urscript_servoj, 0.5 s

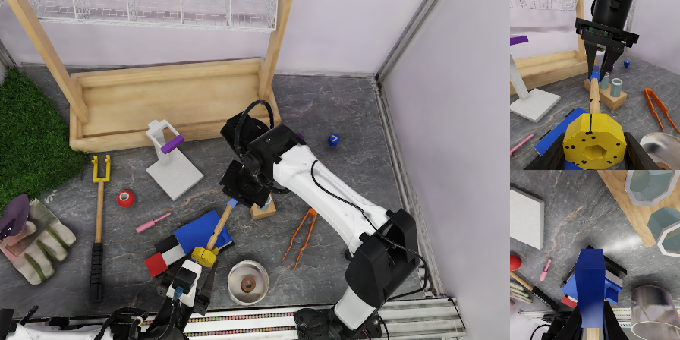R joints 36 105 90 -69 -15 62, 276 -59 136, -5 27 -96, -47 -86 -22, 17. L joints -94 80 18 48 -65 -13, 136 14 148, 88 -45 -15, -46 -89 0, 48. Camera 5 -6 865, 42 -13 -90, -6 -99 11
servoj([0.6257, 1.8263, 1.5737, -1.2028, -0.2565, 1.0889]) # right
rq_move(206) # right
servoj([-1.6320, 1.3924, 0.3151, 0.8351, -1.1431, -0.2335]) # left
rq_move(120) # left

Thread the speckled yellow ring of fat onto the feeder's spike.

servoj([0.6224, 1.8256, 1.5735, -1.1889, -0.2354, 1.0814]) # right
rq_move(255) # right
servoj([-1.6361, 1.3906, 0.3211, 0.8178, -1.1540, -0.2454]) # left
rq_move(136) # left
